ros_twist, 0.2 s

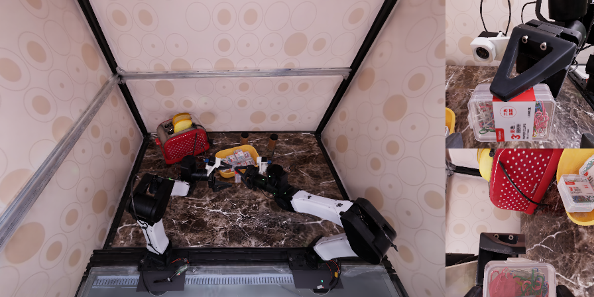R 310 -14 187, 59 77 -24, -1 -29 -96, 52. L 299 33 181, -4 -100 0, -100 4 4, 94. Camera -140 57 880, 65 0 -76, 0 -100 -1

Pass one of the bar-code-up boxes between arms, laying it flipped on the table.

right_twist: {linear: {x: 0.000, y: 0.000, z: 0.000}, angular: {x: 0.00, y: 0.00, z: 0.00}}
right_gripper: {position: 0.011}
left_twist: {linear: {x: -0.001, y: -0.044, z: 0.000}, angular: {x: 0.01, y: 0.02, z: 0.01}}
left_gripper: {position: 0.094}
